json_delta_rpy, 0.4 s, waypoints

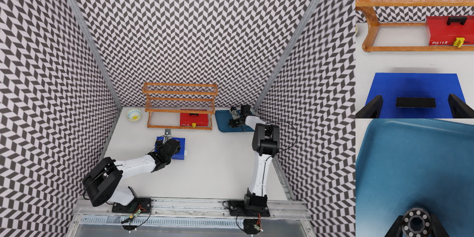R 557 -335 24, 52 16 -84, 28 -96 -1, 36. L 326 121 136, 87 -2 -50, -2 -100 0, 87. Camera -139 46 908, 64 3 -77, 3 -100 -1

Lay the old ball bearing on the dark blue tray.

{"right": {"position": {"x": 3.4, "y": -3.7, "z": -5.1}, "rotation": {"roll": 0.1, "pitch": -1.5, "yaw": -0.7}, "grip": 0.25}, "left": {"position": {"x": -1.2, "y": 0.6, "z": -1.7}, "rotation": {"roll": -0.2, "pitch": -0.3, "yaw": -0.4}, "grip": 0.94}}
